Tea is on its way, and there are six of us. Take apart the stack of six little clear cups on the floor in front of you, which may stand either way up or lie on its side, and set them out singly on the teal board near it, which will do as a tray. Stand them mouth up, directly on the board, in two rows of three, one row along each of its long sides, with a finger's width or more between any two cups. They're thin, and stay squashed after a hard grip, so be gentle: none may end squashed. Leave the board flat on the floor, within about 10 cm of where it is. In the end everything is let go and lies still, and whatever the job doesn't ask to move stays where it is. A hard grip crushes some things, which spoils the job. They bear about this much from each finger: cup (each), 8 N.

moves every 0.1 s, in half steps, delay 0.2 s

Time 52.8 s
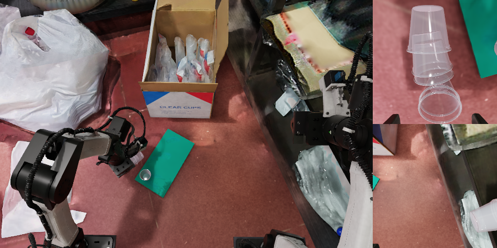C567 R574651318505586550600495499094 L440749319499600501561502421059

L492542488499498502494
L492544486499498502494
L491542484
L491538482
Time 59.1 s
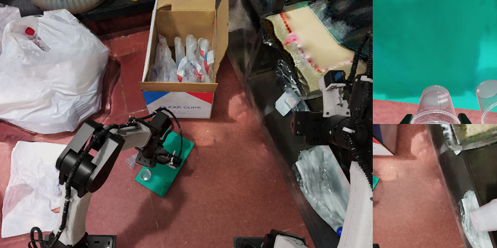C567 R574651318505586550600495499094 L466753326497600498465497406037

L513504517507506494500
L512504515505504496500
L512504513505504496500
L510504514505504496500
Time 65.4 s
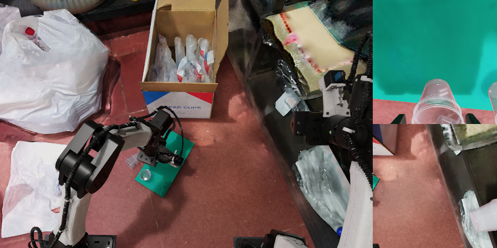C567 R574651318505586550600495499094 L468752329499600502461501408049

L498500499498500501495
L499500498498500501495
L499500498498500501495
L499498498498500501495
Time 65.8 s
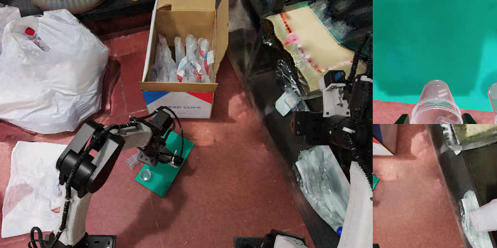C567 R574651318505586550600495499094 L468752329499600501461501408043

L500492500498500501495
L500484500498500501495
L501468502
L503452503
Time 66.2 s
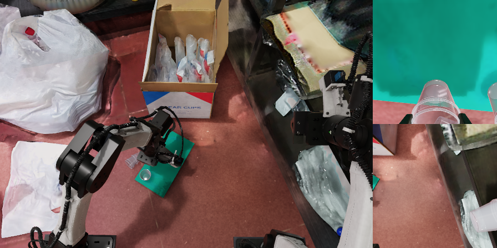C567 R574651318505586550600495499094 L468752329499600501461501408036

L504432505
L509414510
L521410532511500495500
L534416549517500495500
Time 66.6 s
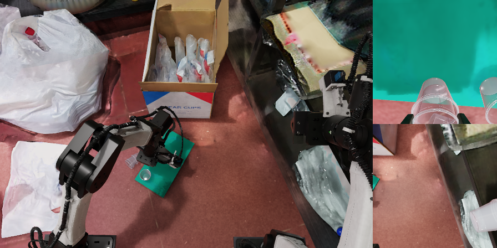C567 R574651318505586550600495499094 L467751327497600498461497408036

L543448567522500496500
L546476568522500498500
L542498563518500499500
L528510540511500501500
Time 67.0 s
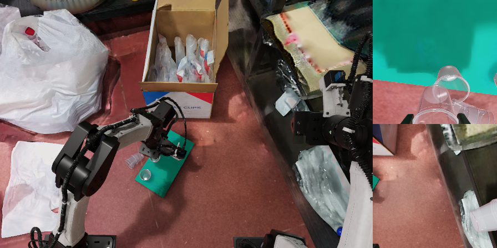C567 R574651318505586550600495499094 L472743334500600505462505408035

L519520532509500502500
L519518530510500499500
L522518534512500497500
L521516532512500497500
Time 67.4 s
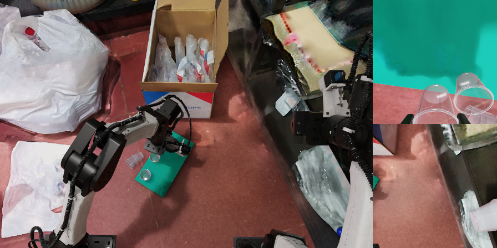C567 R574651318505586550600495499094 L474747338498600507462505408035

L521510532512500497500
L521504532514500496500
L521504530514500496500
L520504528512502497500
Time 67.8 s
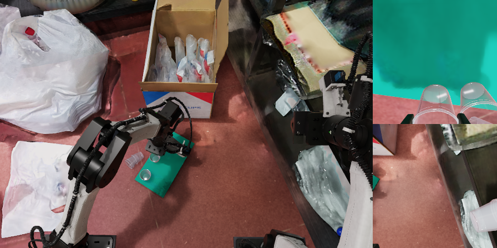C567 R574651318505586550600495499094 L474751339498600507462505408035

L517508524510502497500
L516508522510502497500
L517500524510502497500
L517492524511502495500
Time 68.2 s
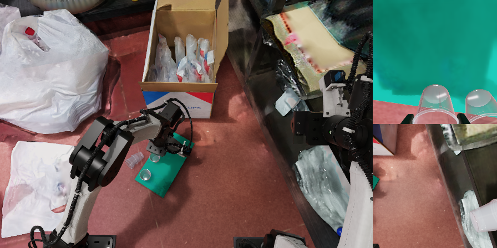C567 R574651318505586550600495499094 L475754339498600507462506408035

L516492522510502497500
L516492522510502497500
L516492521510502497500
L513492519508502498500
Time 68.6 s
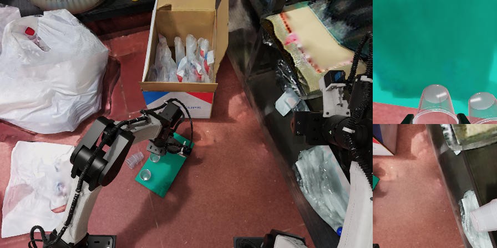C567 R574651318505586550600495499094 L475754340499600508462507408035

L510494514506500498500
L506496509
hold
hold
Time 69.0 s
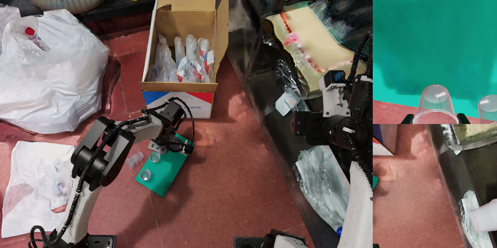C567 R574651318505586550600495499094 L477753342500599511461511408035

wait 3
L502500508
L504502515
L503502512
L496502501
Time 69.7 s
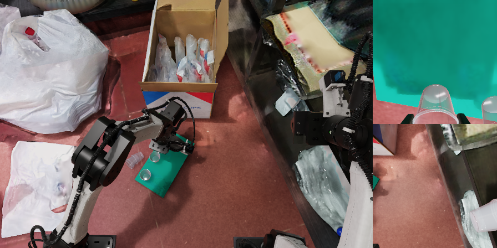C567 R574651318505586550600495499094 L478753343501599513462512408035

L490502492
L490502492
L490502492496500501521
L490502492496500501521
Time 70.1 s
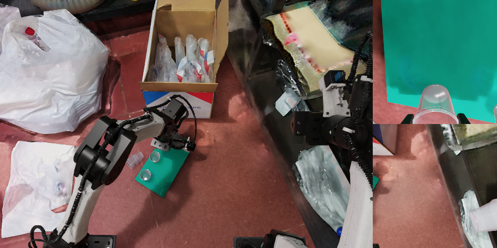C567 R574651318505586550600495499094 L479753345501599513462513409035

L492502492497500503512
L493502489
L494502491
L494502493
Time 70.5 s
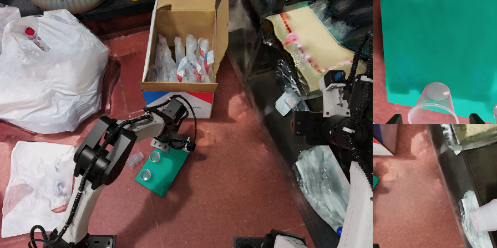C567 R574651318505586550600495499094 L479753344501599513462512408056

L494484493
L496466493
L488450485498492494500
L482432480503484487500
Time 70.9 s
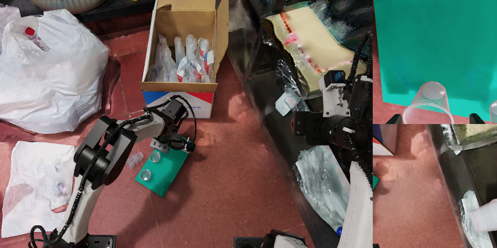C567 R574651318505586550600495499094 L478754343500599511462510408056

L475428478504472478500
L475430484508464469500
L479444491510458462500
L486454493511456458500
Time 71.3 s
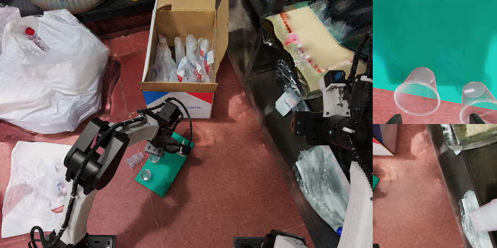C567 R574651318505586550600495499094 L471748337500600508470508405056

L492454500513454455505
L495450505517454454505
L494450510518454454500
L495452512518456454500
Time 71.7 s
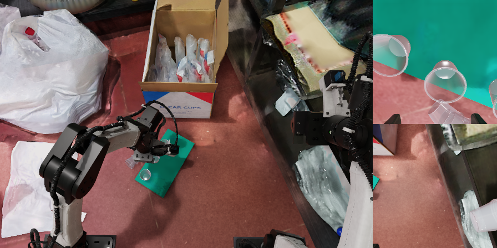C567 R574651318505586550600495499094 L463746330509599508493508401060

L492454515518456454500
L490456515518456454500
L488456518520456453500
L489456520521458455500
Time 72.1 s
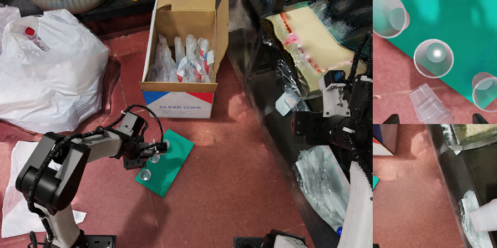C567 R574651318505586550600495499094 L456744325520597513518509402060

L487456522523458454505
L485454523523458454505
L499456527523470463500
L502456531522474465500
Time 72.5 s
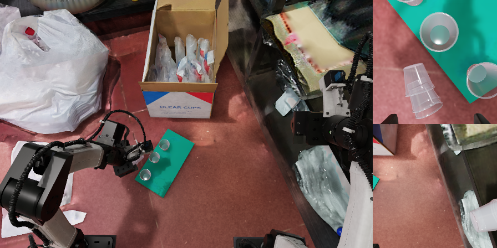C567 R574651318505586550600495499094 L449743321529594520542506409065

L503456532524478467500
L495458526523476469500
L502458529522482473500
L506458531522486475500
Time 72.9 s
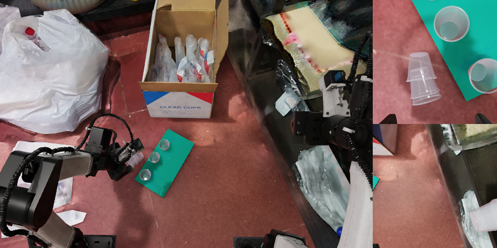C567 R574651318505586550600495499094 L445742320534590526555503417065

L507458533523488477500
L501460527521486478500
L501460527521486478500
L501460527521486478500
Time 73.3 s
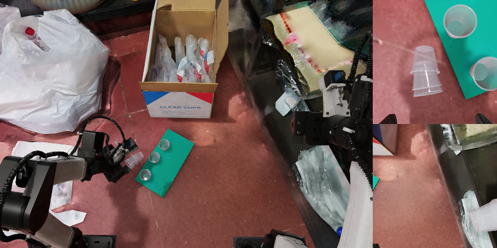C567 R574651318505586550600495499094 L444742319536588529562501421065

L503462528521490480500
L508462529522494482500
L511462532523498485500
L513462532522500488500
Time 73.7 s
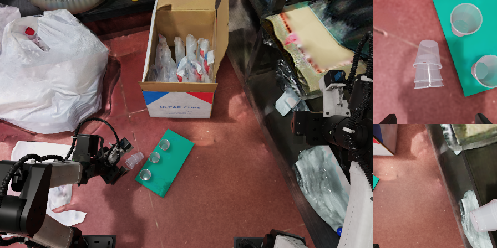C567 R574651318505586550600495499094 L442741318538587532567498426065

L513462532522500488500
L513464532522502488500
L512464530520502488500
L512468528518502491500
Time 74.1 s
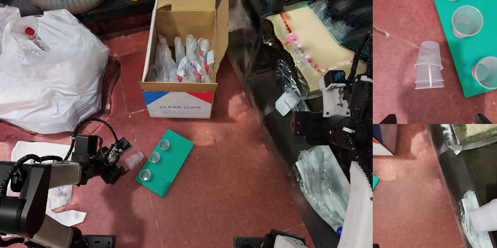C567 R574651318505586550600495499094 L442741319539586533567498426065

L508478521513500494500
L505490511507500496500
L501498504
hold
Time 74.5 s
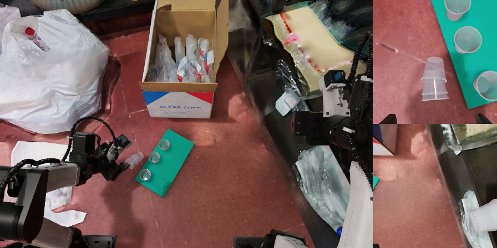C567 R574651318505586550600495499094 L443737322543581540567501426065

hold
hold
hold
L503518503503500497500
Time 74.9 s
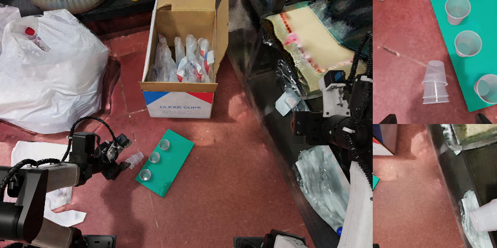C567 R574651318505586550600495499094 L443736323543581540567501426065

L506532507508500492500
L511548509511500489495
L514552513513500486495
L517544524519500485495
L517536533524498483500
